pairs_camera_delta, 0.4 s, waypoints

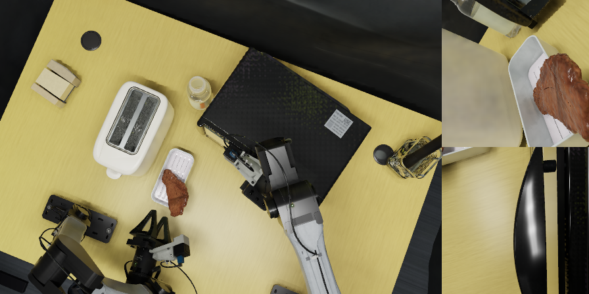R 78 68 976, -24 -9 97, 62 -78 8, 42. L -158 180 1091, 24 -88 42, 45 48 75, 49. Camera 1216, 0 -9 -100

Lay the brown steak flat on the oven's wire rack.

R: position x=-11 y=-3 z=-8 rotation rx=+1.4 ry=-1.6 rz=-2.9 grip=-1 | L: position x=+14 y=+27 z=+11 rotation rx=+2.3 ry=+4.0 rz=+2.7 grip=-5
